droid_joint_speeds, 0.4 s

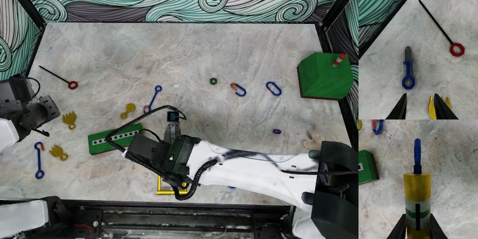R joints 70 102 68 -42 22 65, 187 16 71, 42 8 -90, 4 -100 -7, 28. L joints 16 81 35 -6 -7 -12, 324 421 63, 57 28 -78, 49 -87 4, 36. Camera -2 -18 698, 42 3 -91, 2 -100 -2

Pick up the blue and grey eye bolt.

[0.00, 0.00, -0.01, 0.02, 0.00, -0.01, 1.00, 0.00, 0.01, 0.02, -0.02, -0.01, -0.01, 0.59]
